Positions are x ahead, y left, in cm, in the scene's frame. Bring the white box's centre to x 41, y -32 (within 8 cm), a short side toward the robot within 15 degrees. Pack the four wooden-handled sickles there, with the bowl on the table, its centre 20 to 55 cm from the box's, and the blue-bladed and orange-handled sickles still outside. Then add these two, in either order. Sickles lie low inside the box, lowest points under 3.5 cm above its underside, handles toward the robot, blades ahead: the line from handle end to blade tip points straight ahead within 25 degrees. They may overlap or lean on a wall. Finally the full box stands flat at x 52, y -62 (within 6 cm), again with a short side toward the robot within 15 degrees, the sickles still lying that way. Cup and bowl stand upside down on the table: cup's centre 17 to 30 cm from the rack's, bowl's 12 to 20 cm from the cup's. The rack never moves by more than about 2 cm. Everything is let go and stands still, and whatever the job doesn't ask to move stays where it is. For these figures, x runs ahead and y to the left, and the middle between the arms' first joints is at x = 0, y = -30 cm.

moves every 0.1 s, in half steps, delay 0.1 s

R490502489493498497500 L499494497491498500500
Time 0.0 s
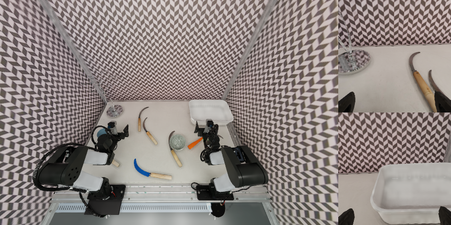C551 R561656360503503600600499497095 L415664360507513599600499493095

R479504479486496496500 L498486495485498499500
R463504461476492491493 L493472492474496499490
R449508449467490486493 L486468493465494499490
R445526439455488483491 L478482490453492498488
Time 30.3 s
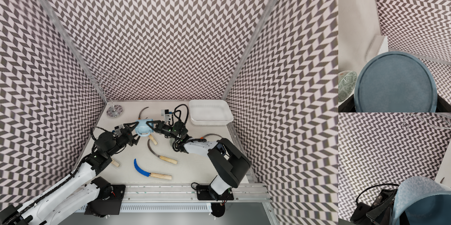C551 R468626338407486533498593536009 L458636337558519579497403526084

R500474487511496505492 L496510500
R499478488509494504492 L496512500
R497480488509494504492 L496514500
R499480488509494504492 L496514500496498500490
R499480488509494504492 L496514500496498500490
R499480488509494504492 L496514500494498499490
R499480488509494504492 L496514500494498499490
R497480488509494504492 L496514500496496500490
R499480488509496504492 L496514500496496500490
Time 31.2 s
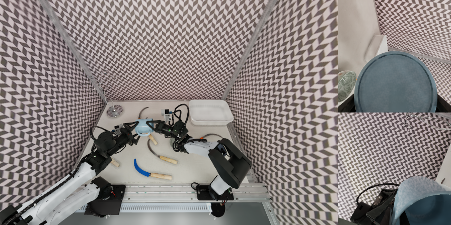C551 R468625338407485533498593537009 L458636337559519579497403525084

R499480488507496503492 L496514500494496499490
R499482488506494505492 L496516500493496501490
R499482488506494505492 L496516500493496501490
R499482488506496505520 L496516500493496501490
R497484488505494503520 L496518500493496501490
R498486490505496503516 L496518500493496501490
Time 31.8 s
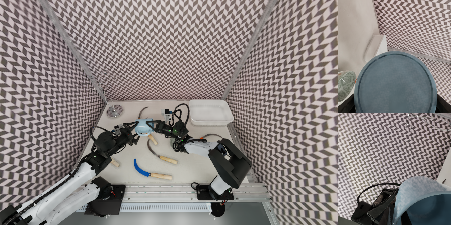C551 R468623337406482531496592540027 L458635337559519579496403526084

L496516500
L496516500
L496516500
L496516500
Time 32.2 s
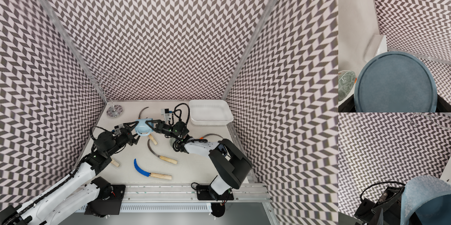C551 R468623337406482530496591541028 L458635337558519579496403526084

L496516500
R522500506 L496516500
R546500511 L496516500
R572502516496504500500 L496516500
R592504526492510498500 L495514502
R597506534490516498500 L495512502
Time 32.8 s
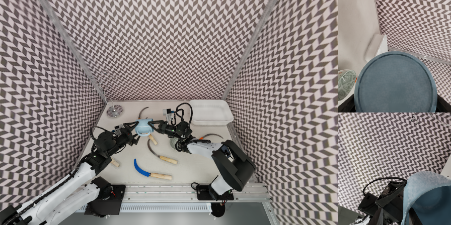C551 R475623336405483527495591541028 L458636337559520579496404527084

R593514542482526491500 L470514499497498505490
R579546544466534482500 L450500494505502504490
R567588549448540474500 L434488500510508516490
R564614561440546467500 L440484501511518529490
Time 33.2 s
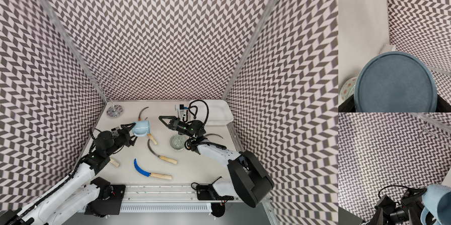C551 R489612337409478536497588547028 L446643339549530582499406535084

R570630573435552465500 L451490506510526540490
R554628568442544468500 L484476501512528530490
R558632565442546468500 L487474505513530533490
R566632562440548467500 L478478509513530537490
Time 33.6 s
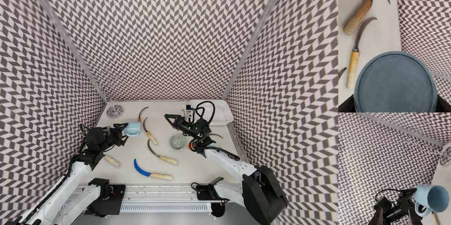C551 R496615341415489552510593535028 L436648340545544578517410541084

R579628562441554466500 L458480520514526544490
R588620561441558466505 L449482524515526549490
R589618560441560466505 L451486524514528551490
R592614559441560466500 L450486527513528552490
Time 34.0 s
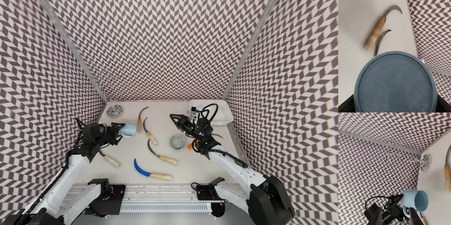C551 R504621347427505568523596518033 L425652342536557573538419545084

R596612554442560464500 L449488529513528552490
R600612551442560464500 L443488533514526555490
R602612546444560465500 L436490536513524557490
R605612540444560465500 L433490539513522557490
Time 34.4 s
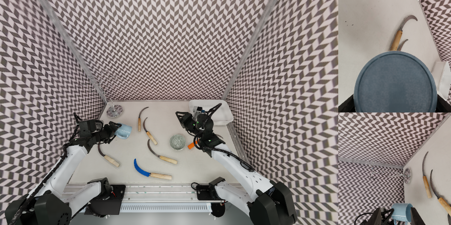C551 R514624353445522580534594498033 L414656345527569568560433544084

R608614538442560464500 L431488543512520559490
R610616534441560466500 L429488544512520559490
R612620530438560467500 L425488547512520559490
R612622524438562467505 L422488549512518559490
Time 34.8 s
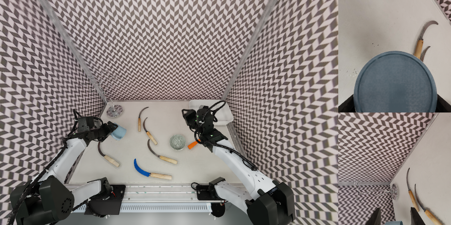C551 R525627359466537586540589478033 L403661347511577563578454542084

R611618521438562467505 L421488551514518560490
R614612516441562466500 L421484556514518560490
R617610511441562466500 L416480562516518560490
R617606504443560466500 L416484571518516560490
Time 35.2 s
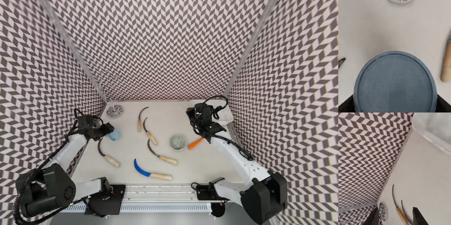C551 R535633365488552585540580456037 L391667349496582557589478539084

R616604502443560466500 L416490575519516558490
R599596491450550470500 L436480570521514545490
R599594487450550470500 L456496570523512531490
R603592484448550469500 L470512572526510521490
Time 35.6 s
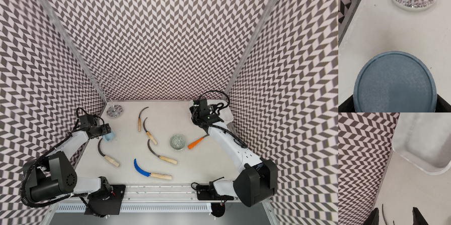C551 R544637370508562578536571440037 L381673353482581556594498534084

R592584483454544472500 L482510567524508514490
R597586482450548470500 L489508552523506508490
R603586478446552468500 L497514534516506503490
R613584485445556466505 L502520523513506501490
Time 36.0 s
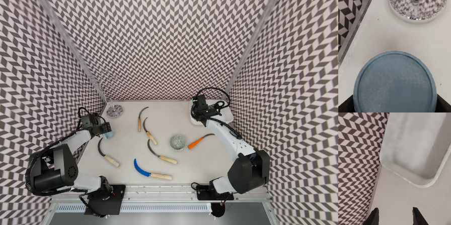C551 R552640374523568569530563428037 L378675360478576561594501534084

R620588479442560464505 L505530518509506500490
R620588470440560463500 L508528511505506498490
R620584466439560460500 L510526507501506498490
R621584460439558460500 L511526501499508497514
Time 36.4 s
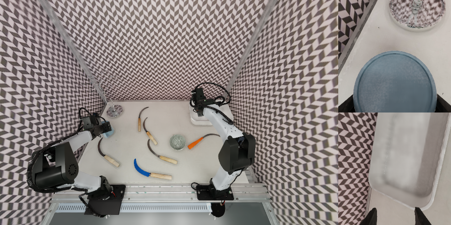C551 R563644380542574553516552416042 L377676362476572565594501534084

R622584456437558459500 L512526499497506496512
R612596449442548464500 L512526497497506496511
R602608442446536468500 L511510505502506496500
R580592434453526473500 L513474501509506500500
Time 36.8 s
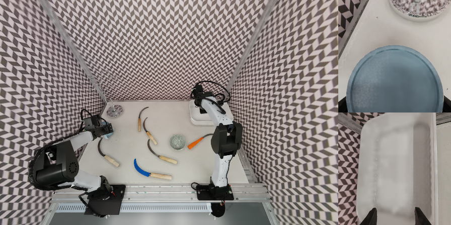C551 R574652383555576534502540408042 L378680360477576561594501534094

R560570438458518476500 L516452490509506500500
R546556444463514476500 L525430474512506499500
R542554443462512478500 L533410467512506499500
R542556443464512479500 L537414464510506498500
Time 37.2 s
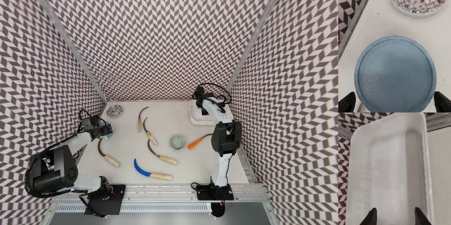C551 R577654382557576532500539408042 L380674355477576561594501534094

R542556444464512479500 L561444469503506493495
R542554444464512479500 L580468476500504487495
R541548446464512479500 L599480482497502483500
R541548446464512479500 L572482492501500485500
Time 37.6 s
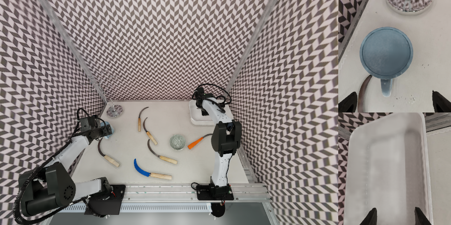C551 R577655382558576531500538408042 L389668348481579558595500532090

R541548446464512479500 L568480492502496486494
R541548446464512479500 L573474495503494484494
R541548446463512480500 L588470495504496482500
R535544448466510482500 L571466505508498484500
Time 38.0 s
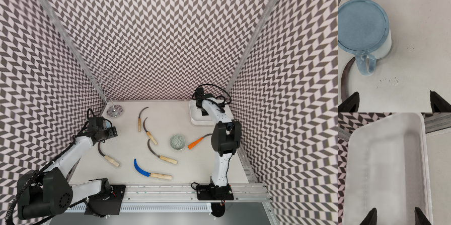C551 R578657382560575529499536407042 L401670344485584552594497533085

R527530451469508486500 L569466504508494484493
R526516455476506486500 L574466502506492483493
R525514456477506487500 L593466500505494480500
R524514458477506487500 L573468504508494484500
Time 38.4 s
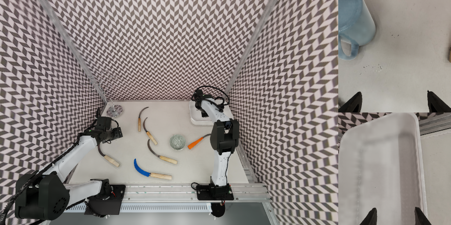C551 R579659381561575526499533406042 L412669341489587548594493534078

R523514460476506489500 L570472502506492483494
R523514460476504489500 L576474498502492481494
R523514460476504489500 L595472496501494478500
R523514460476504489500 L574476502503494479500
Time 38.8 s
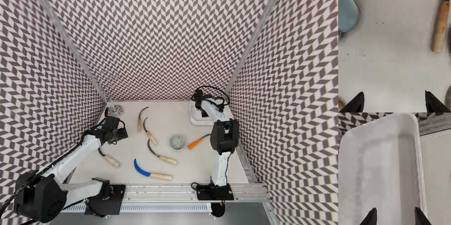C551 R579659381561575525498533406042 L423667339492589546593489536073

R523514460476504489500 L574484497500492480494
R523514460478504490500 L580486494499492479494
R523514460476504489500 L598482493498494477500
R523514460476504489500 L580482498500494480500
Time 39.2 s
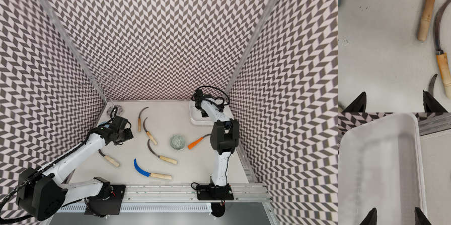C551 R579659380561575525498533406042 L433666336497591542591486538068

R521514459476504489500 L577482496499492479494
R522514462478504490500 L585484493497492479494
R522514462478504490500 L603484489494494475500
R523514460476504489500 L582484494497494479500
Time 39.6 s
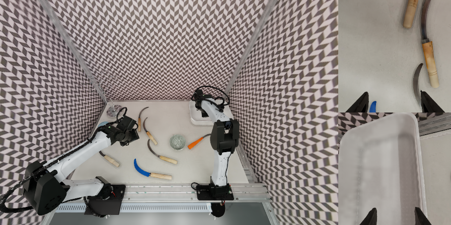C551 R579659380561575525498533406042 L444666333500592538590483541062

R521514459476504489500 L582486490496494476494
R521514459476504489500 L590486487494494475494
R522514462476504489500 L608486482492496474500
R522514462478504490500 L590486487494496475500
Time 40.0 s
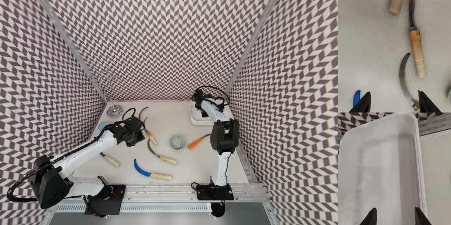C551 R579659380561575525498533406042 L455665331504594535587479544057

R522514462478504490500 L588486486492496474494
R521514461476504489500 L592486483492494474494
R521514459476504489500 L611484479490496473500
R521514459476504489500 L593488482491498476500
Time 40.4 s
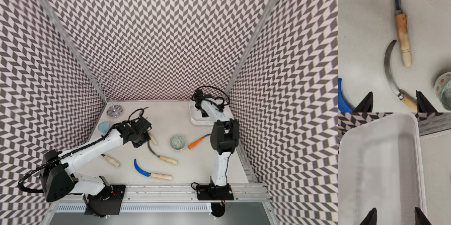C551 R579659380561575525498533406042 L466664328510594532585476547052

R522514462476504489500 L589488480490496475494
R521514461478504490500 L592486479490496475494
R521514461478504490500 L611484475489498473500
R521514461478504490500 L594486478490500475500
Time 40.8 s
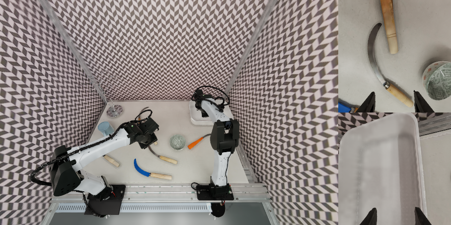C551 R579659380561575525498533406042 L477664326515595528582472550046

R521514459476504489500 L589496480489498477494
R521514459476504489500 L586502485491496478494
R520514463478504490500 L594506484491498478500
R519514465480504491500 L589504484491500476500
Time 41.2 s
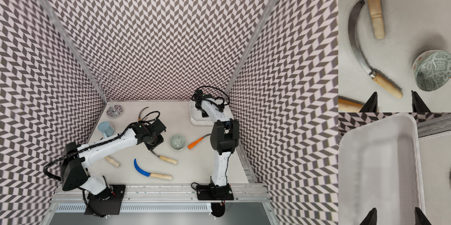C551 R579659380562574524498532405042 L486666323518595524580472553041

R518514466480504491500 L573496490495500478500
R518516466480504491500 L561496498497500479500
R516516466479504492500 L555500501500502482500
R515516467479504492500 L552506502500502482500
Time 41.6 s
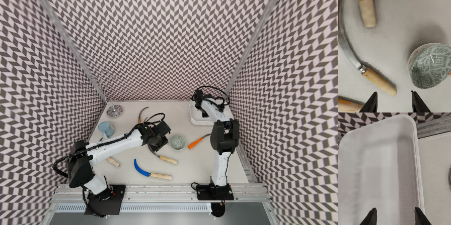C551 R579659380563574524498532405042 L491668323521595522578470555041

R515516467479504492500 L551508500499504484500
R515516467481502493500 L549506499499504484500
R516512470482502491500 L546508497498504486500
R516512470482502491500 L546510497498504486500
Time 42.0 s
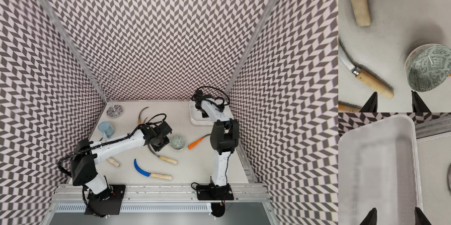C551 R580660379563574523498531405042 L493670324522595522578469555041

R516510470484502492500 L544508496500504487500
R515510472484502492500 L540504495500506487500
R514510469484502492500 L537498493500506487500
R515508472484502492500 L532498493499504488500
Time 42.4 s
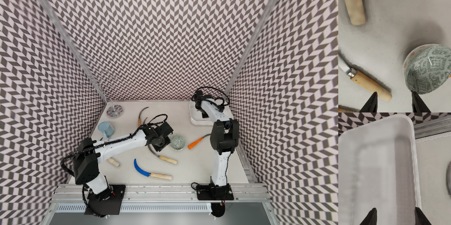C551 R580660379563574523498530405042 L494672324523595522577468555041

R515508472484502492500 L531498490499504488500
R515506472484502492500 L531498490499504488500
R515506472484502492500 L531500490499506488500
R515506472484502492500 L530498492499506488500
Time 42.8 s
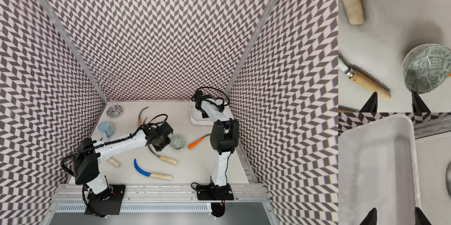C551 R580660379563574523498530405042 L495671324523595523577468555041

R515506472484502492500 L528500491498506490500
R515506472484502492500 L528500491498506490500
R514506476486502493500 L528500491498506490500
R510506478486502496500 L528500491498506490500
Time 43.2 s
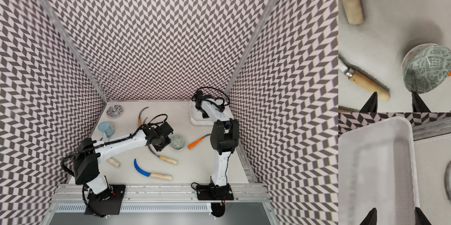C551 R581660377564574520498528404042 L495671324523595523577468555041

R505508485490502498500 L528500491498504490500
R502508490492500498500 L528500491498504490500
R501506494 L524500491498504490500
R501506494 L521498492498504490500
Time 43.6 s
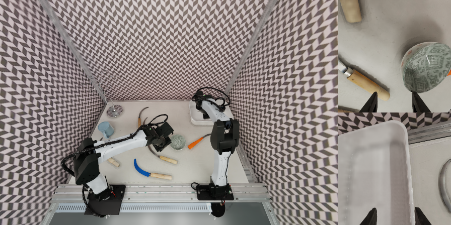C551 R581660376565574518498526403042 L496672324524594522577467555041

R500506496 L520498494497504492500
R500506496 L519500493499504493500
R500506496 L519498493499504493500
R500506496 L518498495499504493500
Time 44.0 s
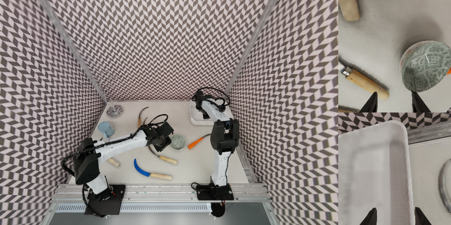C551 R582660376565574518498526403042 L496671324525594522577467555041

R500506496 L518500495499502493500
R500504496 L518500495499502493500
R499502497 L518500495499502493500
L517500492499504493500
L517500492499504493500
L514500493498502495500
